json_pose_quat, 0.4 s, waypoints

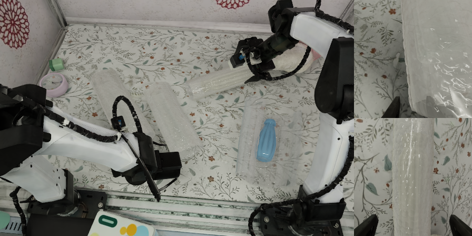R 454 -169 100, 15 47 -87, 83 43 37, 92. L 152 178 40, 55 40 -73, 48 -87 -11, 34. Camera -121 3 692, 52 4 -85, 8 -100 0
{"right": {"position": [0.454, -0.169, 0.100], "rotation": [0.050, -0.475, -0.843, -0.248], "gripper": 0.092}, "left": {"position": [0.152, 0.178, 0.040], "rotation": [0.139, -0.906, -0.213, -0.338], "gripper": 0.034}}

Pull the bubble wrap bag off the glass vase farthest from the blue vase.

{"right": {"position": [0.460, -0.148, 0.058], "rotation": [0.045, -0.485, -0.838, -0.245]}, "left": {"position": [0.161, 0.183, 0.034], "rotation": [0.140, -0.904, -0.208, -0.346], "gripper": 0.035}}
